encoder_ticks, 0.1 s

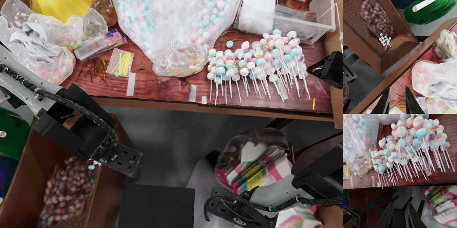R joints -15 104 105 -77 -32 -16, 391 -244 241, 34 46 -82, 16 -89 -43, 22. L joints 79 71 67 -74 -7 -77, 26 463 188, -8 24 -97, 40 90 19, 22. Camera -65 -25 814, 32 14 -94, 40 -92 0
1873,3231,3247,1169,1681,1871,22,2945,2853,2813,1209,1970,1168,22

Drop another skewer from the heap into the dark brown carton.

1873,3231,3247,1169,1681,1871,22,2825,2918,2882,1205,1968,1187,22
